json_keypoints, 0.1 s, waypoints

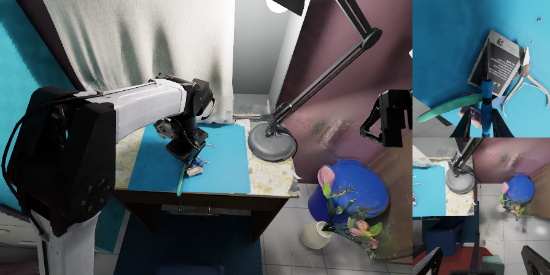R 273 -270 321, 47 1 -88, 0 -100 -1, 95. L 376 78 42, -3 0 -100, 82 -57 -2, 27. Camera 62 -7 570, 59 7 -80, 7 -100 -3
{"right": {"points": [216.8, -271.3, 426.9, 272.6, -212.6, 321.5, 273.0, -327.2, 320.1]}, "left": {"points": [379.1, 77.7, 161.6, 395.1, 64.1, 41.1, 356.4, 91.1, 42.2]}}

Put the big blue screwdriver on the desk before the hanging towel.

{"right": {"points": [216.7, -271.3, 426.9, 272.5, -212.6, 321.5, 272.9, -327.2, 320.1]}, "left": {"points": [382.4, 76.7, 156.8, 400.1, 63.0, 36.6, 361.9, 89.8, 37.0]}}
